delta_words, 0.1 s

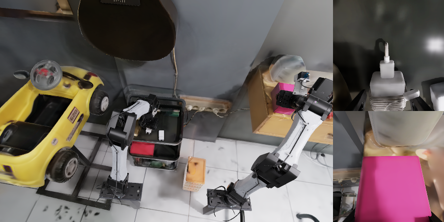R 539 624 502, 17 65 74, 98 0 -22, 69. L -98 970 536, 1 100 -1, 95 -1 -31, 60. Camera 992, 1 83 56, 100 -1 0

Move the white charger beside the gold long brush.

R left 1 down 2 near 1 tipnear 1 tipleft 1 close 11 L right 0 tipaway 0 close 1
